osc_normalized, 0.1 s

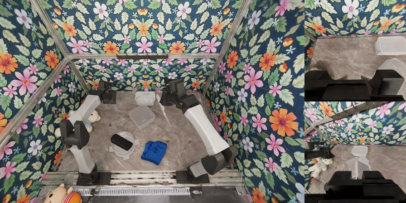R 360 -115 319, 70 41 -58, 27 -91 -32, 4. L 478 247 166, 62 -3 -79, -5 -100 0, 45. Camera -115 -54 906, 63 -1 -77, -1 -100 0

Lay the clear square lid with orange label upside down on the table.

[-0.029, -0.137, -0.014, -0.149, -0.014, -0.083, 1.00, 0.000, 0.000, 0.000, 0.000, 0.000, 0.000, -0.23]
